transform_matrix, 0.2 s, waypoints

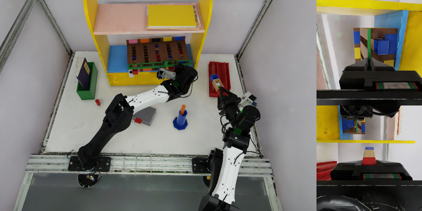R 257 -301 294, 97 26 -5, 5 1 100, 24. L 459 -138 227, 97 -2 -23, -23 -3 -97, 5. Camera -198 -24 969, 49 -1 -87, 1 -100 1
right matrix: -0.257 0.050 0.965 0.257 0.966 0.014 0.257 -0.301 0.000 0.999 -0.052 0.294; gripper: 0.024
left matrix: -0.011 -0.228 0.974 0.459 -0.999 -0.027 -0.018 -0.138 0.030 -0.973 -0.228 0.227; gripper: 0.005

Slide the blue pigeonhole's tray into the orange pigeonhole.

right gripper: 0.019
left matrix: -0.033 -0.235 0.971 0.458 -0.999 0.003 -0.033 -0.132 0.004 -0.972 -0.235 0.231; gripper: 0.000
